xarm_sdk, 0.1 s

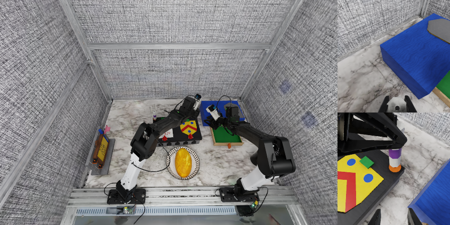R 411 -182 146, 58 58 -57, 71 -71 0, 33. L 475 -114 180, 65 -57 -50, -66 -75 0, 18. Camera -133 81 889, 63 -1 -77, -1 -100 0
right.set_servo_cartesian([410.8, -181.6, 145.8, 179.7, -55.2, 45.1])
right.set_gripper_position(301)
left.set_servo_cartesian([475.5, -114.4, 179.8, 179.9, -60.3, -41.1])
left.set_gripper_position(168)

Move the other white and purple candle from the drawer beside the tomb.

right.set_servo_cartesian([411.0, -182.0, 145.8, 179.7, -55.2, 45.1])
right.set_gripper_position(308)
left.set_servo_cartesian([476.2, -113.8, 181.7, 179.9, -60.7, -40.8])
left.set_gripper_position(0)
